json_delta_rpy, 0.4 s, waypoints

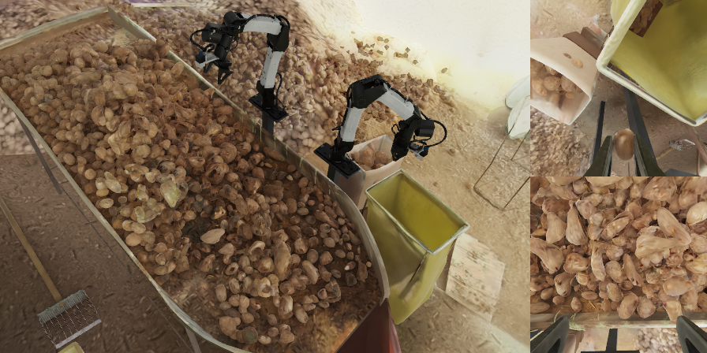R 275 -276 312, 48 -1 -87, -2 -100 0, 94. L -183 408 38, 7 -1 -100, 88 48 6, 20. Camera 1114 997 1516, -42 -47 -78, -75 66 0

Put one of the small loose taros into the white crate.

{"right": {"position": {"x": -0.1, "y": 0.1, "z": 0.1}}, "left": {"position": {"x": -83.9, "y": -83.8, "z": -66.6}, "rotation": {"roll": -0.4, "pitch": 4.3, "yaw": 31.7}, "grip": 0.00}}
